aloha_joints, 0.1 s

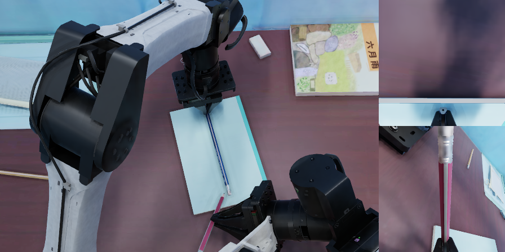R joints 38 64 4 24 -40 -72, 122 9 68, 8 89 -45, 71 26 65, 6. L joints -28 128 96 -64 5 -42, 347 34 19, -13 -2 -99, 25 -97 -1, 6. Camera -3 6 699, 42 8 -91, 3 -100 -7
[-0.486, 2.235, 1.683, -1.121, 0.081, -0.734, 0.06, 0.672, 1.121, 0.074, 0.415, -0.698, -1.258, 0.07]

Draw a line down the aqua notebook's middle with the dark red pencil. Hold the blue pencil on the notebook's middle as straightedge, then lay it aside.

[-0.480, 2.238, 1.676, -1.094, 0.080, -0.742, 0.00, 0.711, 1.037, 0.108, 0.247, -0.634, -1.206, 0.00]
